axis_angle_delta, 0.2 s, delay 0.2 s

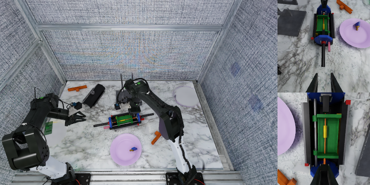R 352 -9 120, -6 25 -97, 97 23 0, 12. L 288 261 171, 18 -73 -66, -97 -24 0, 21. Camera -126 -51 887, 65 -1 -76, -1 -100 1

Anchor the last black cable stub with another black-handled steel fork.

right position: 0.5 -1.6 -1.3; rotation: 0.46 -0.55 -0.70 0.1; gripper: 0.0
left position: 0.0 0.0 0.0; rotation: 0.62 -0.78 -0.08 0.1; gripper: 2.0
